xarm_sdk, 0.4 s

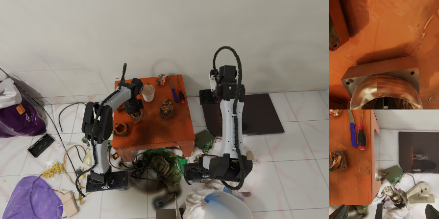R 281 -296 262, 48 0 -88, -1 -100 0, 93. L 359 89 41, -1 0 -100, 22 -98 0, 7. Camera -132 -47 945, 48 -3 -88, -10 -99 -2
right.set_servo_cartesian([280.6, -296.2, 261.9, -179.8, -28.4, -0.9])
right.set_gripper_position(850)
left.set_servo_cartesian([358.7, 88.5, 41.3, -179.9, 0.7, 12.5])
left.set_gripper_position(64)

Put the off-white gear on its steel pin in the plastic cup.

right.set_servo_cartesian([280.8, -296.1, 262.2, -179.9, -28.4, -0.8])
left.set_servo_cartesian([353.1, 91.3, 89.3, -178.8, 2.0, 12.6])
left.set_gripper_position(0)
